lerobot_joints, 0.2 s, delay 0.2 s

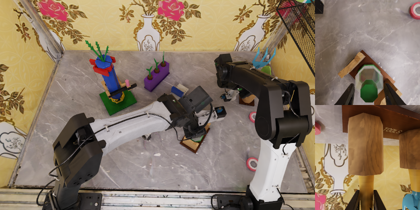R joints 7 126 92 -49 64 -97, 446 -403 108, 16 -88 -44, 98 18 1, 19. L joints -57 122 98 -37 11 20, 262 -148 101, 11 -49 -86, -98 -19 -2, 45. Camera 10 -9 726, 49 3 -87, 2 -100 -2
{"right_j1.pos": 6.5, "right_j2.pos": 126.1, "right_j3.pos": 92.0, "right_j4.pos": -49.0, "right_j5.pos": 63.6, "right_j6.pos": -97.0, "right_grip.pos": 21, "left_j1.pos": -56.9, "left_j2.pos": 121.6, "left_j3.pos": 97.7, "left_j4.pos": -37.1, "left_j5.pos": 10.8, "left_j6.pos": 19.9, "left_grip.pos": 50}

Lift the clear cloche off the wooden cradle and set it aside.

{"right_j1.pos": 6.5, "right_j2.pos": 126.0, "right_j3.pos": 91.5, "right_j4.pos": -48.5, "right_j5.pos": 62.4, "right_j6.pos": -97.0, "right_grip.pos": 0, "left_j1.pos": -56.9, "left_j2.pos": 121.6, "left_j3.pos": 97.7, "left_j4.pos": -37.1, "left_j5.pos": 10.7, "left_j6.pos": 19.8, "left_grip.pos": 51}
